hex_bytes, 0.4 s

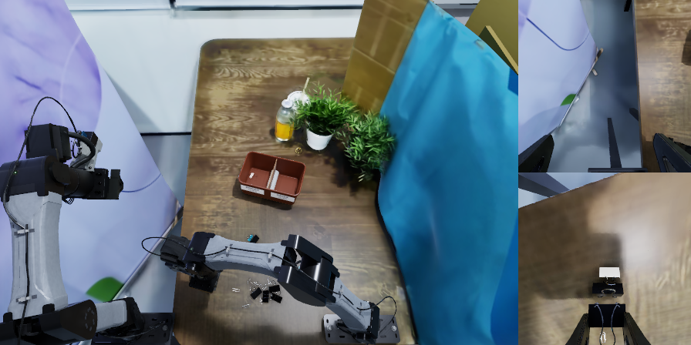R -130 921 237, -3 100 2, 24 -1 97, 31. L -371 653 385, 0 89 46, 100 0 0, 92. Camera 965, 1 84 55, 100 -1 0

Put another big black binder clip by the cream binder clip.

8057FD7F78008067F8FFF800800800800800800000
